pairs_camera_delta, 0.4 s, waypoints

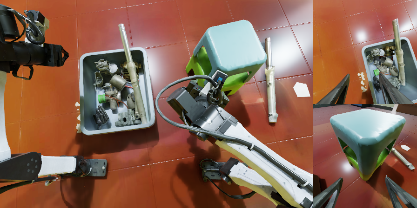R 186 -57 579, 44 -60 67, 86 48 -14, 92. L -341 -170 554, 7 -29 95, 99 10 -4, 63. Camera 784, -2 -26 -97

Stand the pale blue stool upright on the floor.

R: position x=+36 y=-43 z=+28 rotation rx=+0.6 ry=+0.8 rz=+1.9 | L: rotation rx=+0.0 ry=-0.1 rz=-0.1 grip=+1
